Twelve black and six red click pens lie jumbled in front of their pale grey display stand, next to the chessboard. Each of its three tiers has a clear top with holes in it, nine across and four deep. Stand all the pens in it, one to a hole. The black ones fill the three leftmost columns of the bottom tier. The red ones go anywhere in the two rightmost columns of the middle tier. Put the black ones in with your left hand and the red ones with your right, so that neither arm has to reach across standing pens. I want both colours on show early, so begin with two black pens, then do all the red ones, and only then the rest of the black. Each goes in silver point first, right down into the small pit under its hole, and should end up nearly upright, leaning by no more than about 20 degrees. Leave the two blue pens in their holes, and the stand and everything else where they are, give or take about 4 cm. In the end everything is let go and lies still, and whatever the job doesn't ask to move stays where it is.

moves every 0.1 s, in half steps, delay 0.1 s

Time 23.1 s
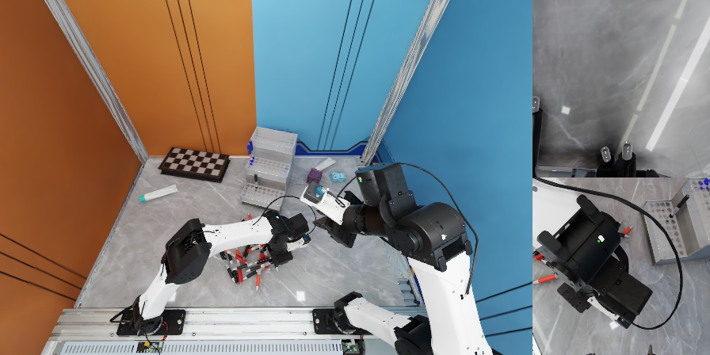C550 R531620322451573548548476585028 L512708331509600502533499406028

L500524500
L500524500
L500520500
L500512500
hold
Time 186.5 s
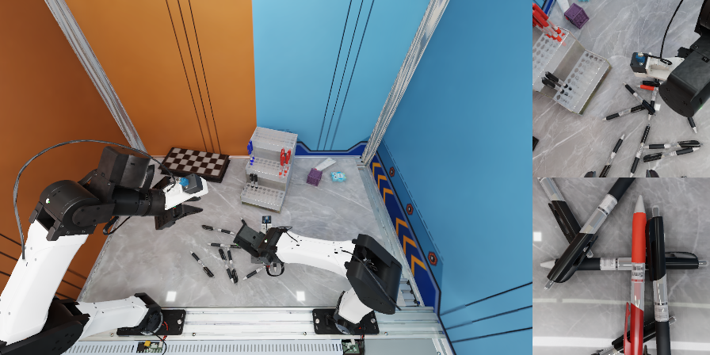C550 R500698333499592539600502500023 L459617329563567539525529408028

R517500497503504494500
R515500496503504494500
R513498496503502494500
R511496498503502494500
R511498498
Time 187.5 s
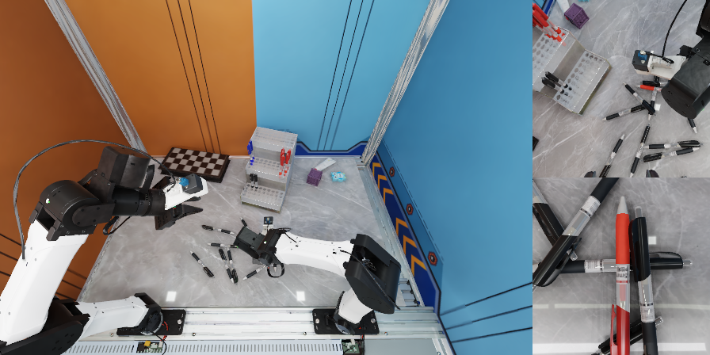C550 R502699333503591541600498498023 L459617329563567539525529408028

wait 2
R496506497
R497514493
R496534489502498502500
R494550487
R491552494
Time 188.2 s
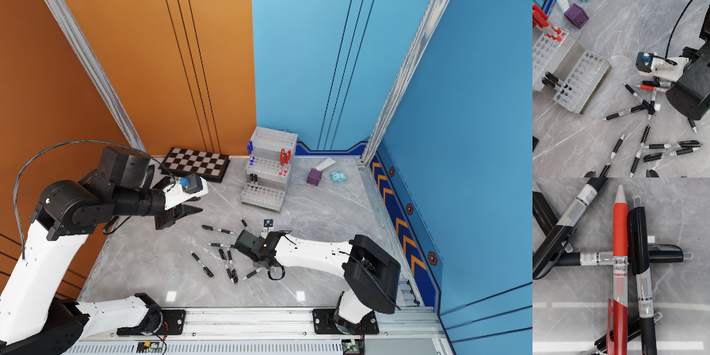C550 R503702331503591540600497499023 L459617329563567539525529408028

R487548502503500507500
R486538508503500507500
R488530508503500507500
R486526508
R489526506
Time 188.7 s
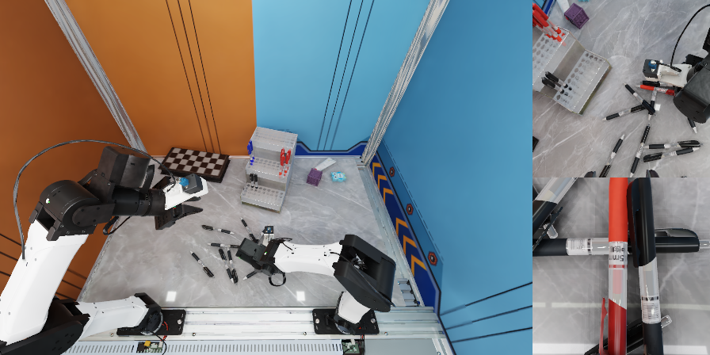C550 R503709329502591541600498500023 L459617329563567539525529408028

R491524505
R493520505
R493512505
R495510505
R497510504
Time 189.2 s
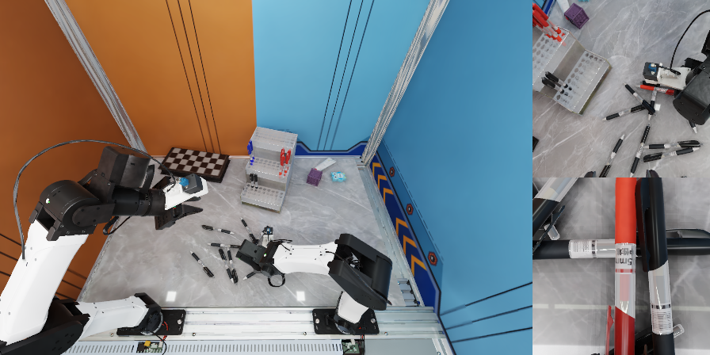C550 R502712330501591542600499500023 L459617329563567539525529408028

R498510502
R500510502
R500508502
R500506502
hold
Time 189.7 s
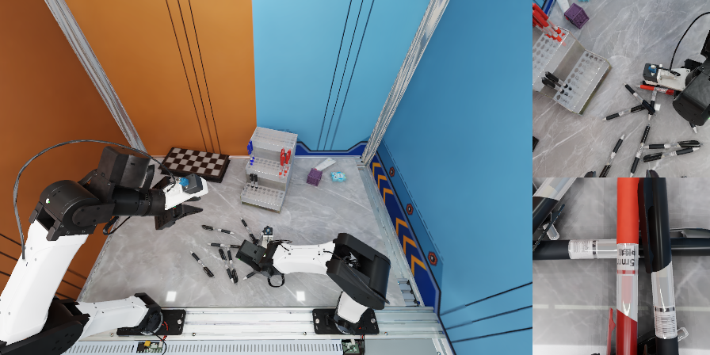C550 R502713330501591542600499500023 L459617329563567539525529408028

hold
hold
hold
hold
R502500498500500498483
R500500498500500500483
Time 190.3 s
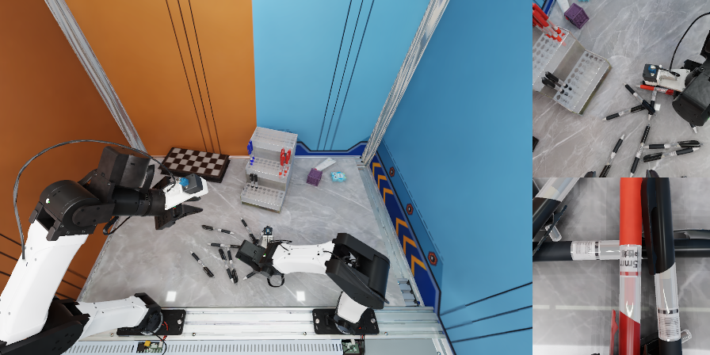C550 R501713330501591542600500499020 L459617329563567539525529408028

R502500498500500500491
R502500500500502498491
R502492500500500498491
R502484500
R497454508495506503490
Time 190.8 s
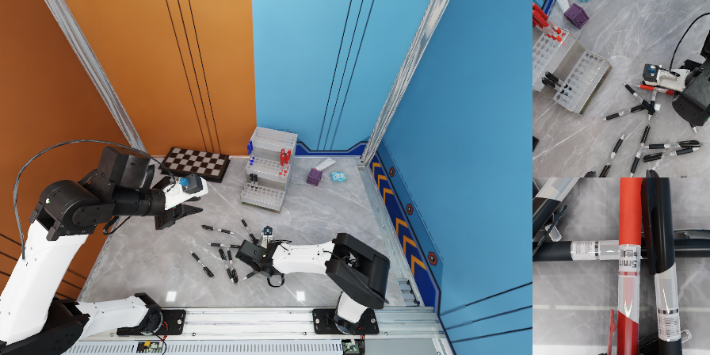C550 R501713330501591542600500499016 L459617329563567539525529408028

R491424515492512509490
R473390536479532527490
R465368553466550545490
R464370569453568561490
R467386571441574569490
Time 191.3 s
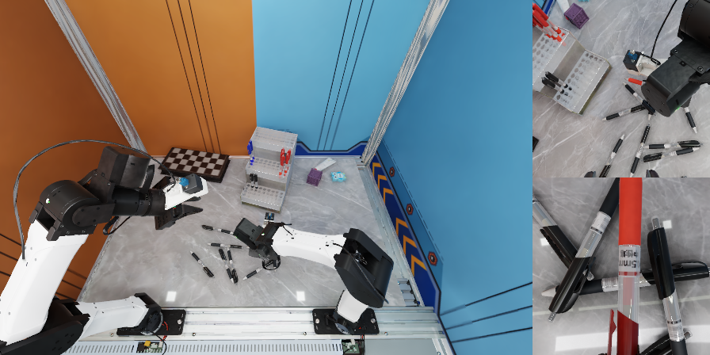C550 R498698339496594535598511481016 L459617329563567539525529408028

R478400571434576574490
R479406574430574577490
R491394576433570582490
R496378581436568586490
R513370577440562587490
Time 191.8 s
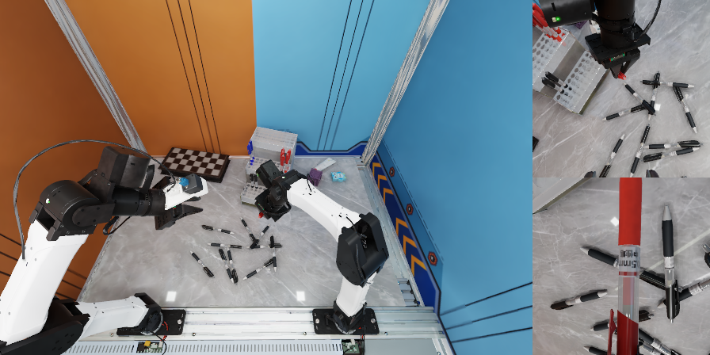C550 R497677363465592516561535429016 L459617329563567539525529408028

R525366577444558588490
R541368568448550588490
R552364564452546589490
R562364553456538588490
R567362548463532585490
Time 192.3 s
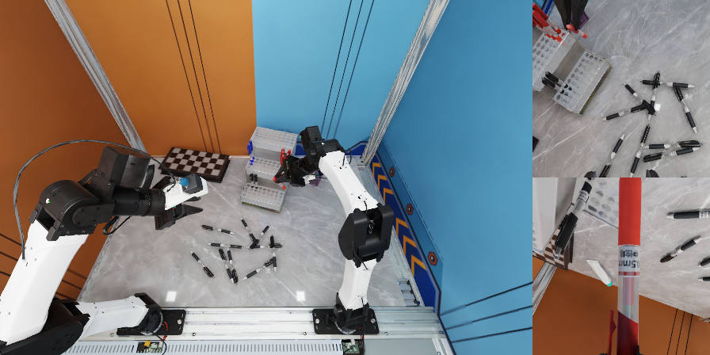C550 R511655384431570517506529405016 L459617329563567539525529408028

R549390543471520572490
R533418542479512561490
R505460543487502542490
R482490546491496531490
R475494540499492520490
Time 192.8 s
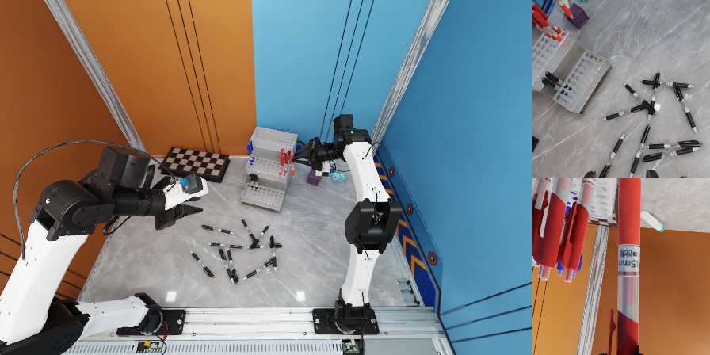C550 R523644396416548524480512403016 L459617329563567539525529408028

R476490532503492517490
R479476515508492514490
R480466501508492514490
R481464495508492512490
R481464495508492512490
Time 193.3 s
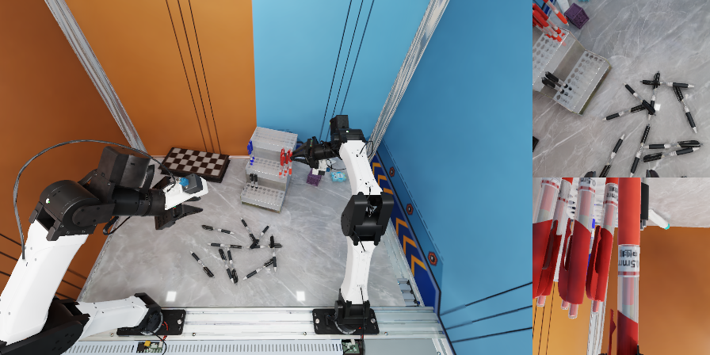C550 R523648402414546523479509403016 L459617329563567539525529408028

R481464495508492512490
R481464495508492512490
R483470495507494509490
R489482496505496507490
R494490497
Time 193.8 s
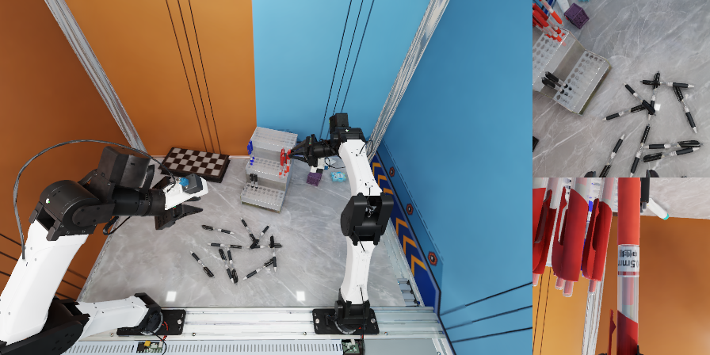C550 R520645402412542522481511402016 L459617329563567539525529408028

R500494498
hold
hold
hold
hold
hold
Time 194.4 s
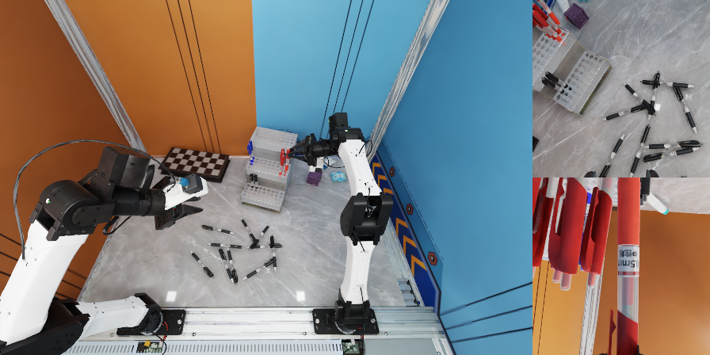C550 R520644402411541521482511402016 L459617329563567539525529408028

R502498498
R502496498
R502496498
R502494498
R502494498
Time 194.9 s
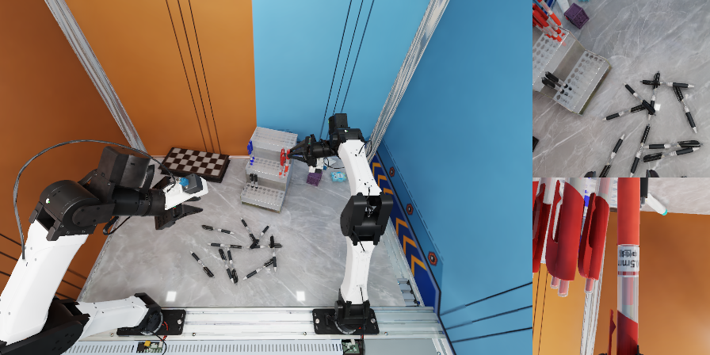C550 R520645402411541521482511402016 L459617329563567539525529408028

R502494500
hold
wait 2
R499506504
R499512506502500500490
R496524510
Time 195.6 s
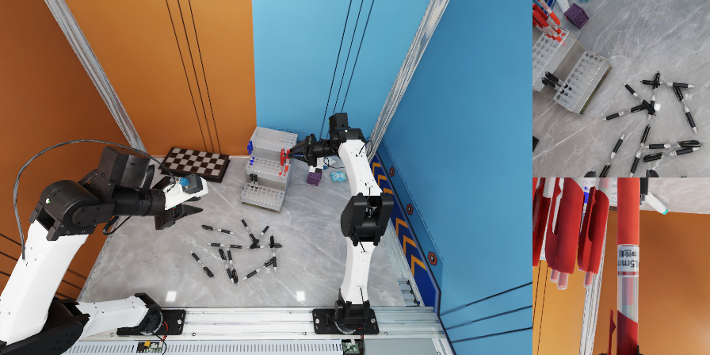C550 R520644402411540521482512402016 L459617329563567539525529408028

R494534509502498502490
R494530509
R495520507
R495506505
R496500501
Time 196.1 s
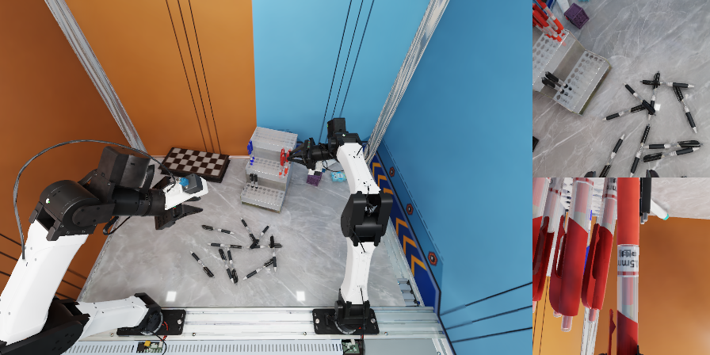C550 R520649403411540521482511402016 L459617329563567539525529408028

R496500499
R494502497
R494502497
R496500497
R496496497
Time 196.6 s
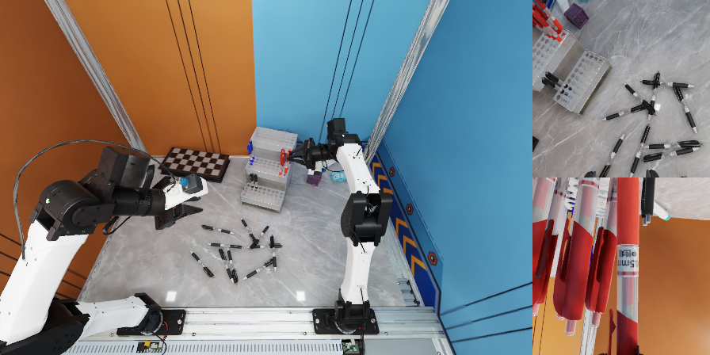C550 R520650403411540522482512402016 L459617329563567539525529408028

R496496497
R496498497
R496498499
hold
hold
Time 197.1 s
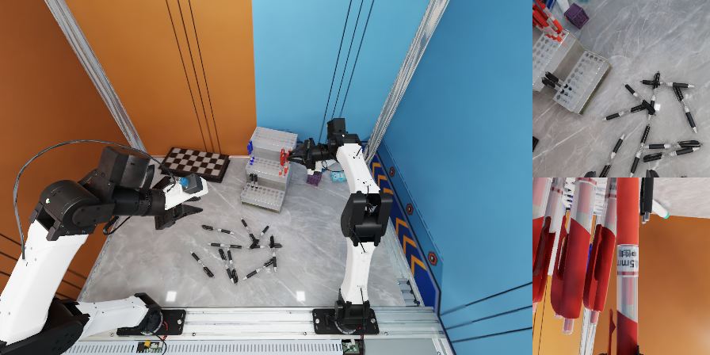C550 R519649403411539521482512402016 L459617329563567539525529408028

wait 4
R500502500
R500506502
R500514502
R499524504
R499536504496502499490
R499538506
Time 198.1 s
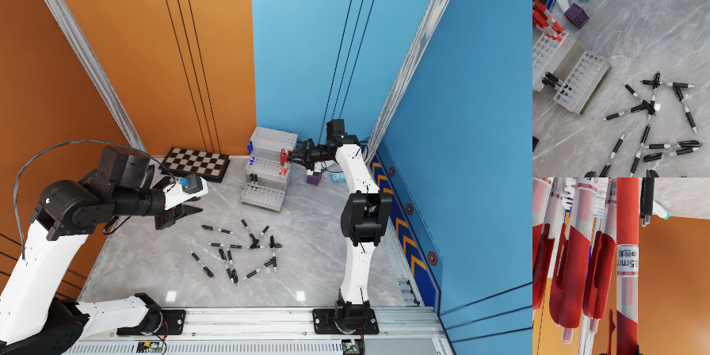C550 R519651404411539521482512402016 L459617329563567539525529408028

R498538510492502499490
R500534514490502498490
R500536514488500498490
R501544516486500498490
R502552514486500498490
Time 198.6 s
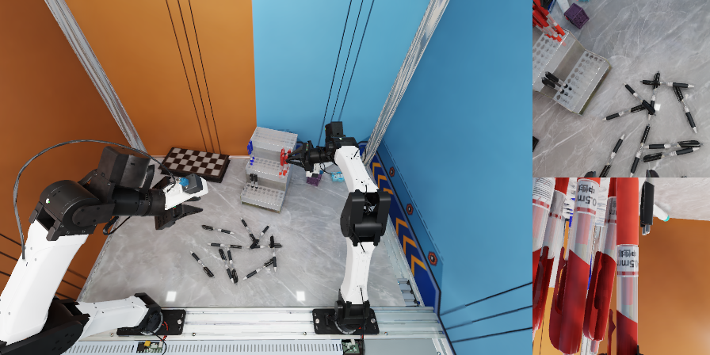C550 R519653404410539521482511402016 L459617329563567539525529408028

R501558508486502498490
R501550506489502496490
R501546506489500496490
R503536507490500496490
R503536509490502496490
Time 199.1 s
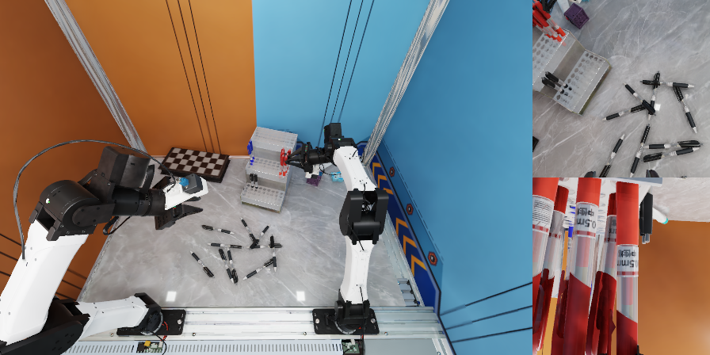C550 R519656405410540520482509402016 L459617329563567539525529408028

R503538509492502497490
R503538509492502497490
R503538509492502497490
R503532507492502497490
R503522505
